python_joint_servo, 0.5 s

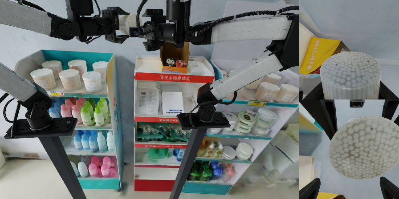R joints 66 50 39 3 37 -86, 219 -71 304, 87 48 -10, 9 5 99, 93. L joints -54 62 42 18 -3 -95, 231 1 315, 62 -78 -2, 8 4 100, 73. Camera -418 -1 408, 81 -14 -57, -13 -99 6
right.servo_j([1.149, 0.865, 0.685, 0.058, 0.642, -1.495])
right.gripper.move(0.093)
left.servo_j([-0.950, 1.075, 0.731, 0.321, -0.046, -1.663])
left.gripper.move(0.073)

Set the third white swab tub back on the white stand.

right.servo_j([1.197, 0.964, 0.776, 0.071, 0.632, -1.486])
right.gripper.move(0.094)
left.servo_j([-0.949, 1.076, 0.731, 0.318, -0.045, -1.660])
left.gripper.move(0.062)
